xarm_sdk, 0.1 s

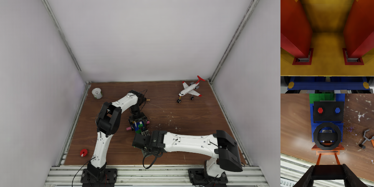R 120 17 100, 24 9 -97, 36 -93 0, 52. L 276 76 46, -49 -17 -86, 34 -94 -1, 72. Camera -110 37 879, 64 3 -77, 1 -100 -4
right.set_servo_cartesian([120.1, 16.9, 100.5, -180.0, -14.7, 20.9])
right.set_gripper_position(476)
left.set_servo_cartesian([276.1, 75.9, 46.4, -179.6, 31.0, 20.3])
left.set_gripper_position(665)

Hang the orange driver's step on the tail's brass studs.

right.set_servo_cartesian([125.3, 22.3, 99.4, -179.7, -16.1, 20.7])
right.set_gripper_position(374)
left.set_servo_cartesian([276.1, 75.9, 46.4, -179.6, 31.1, 20.3])
left.set_gripper_position(570)
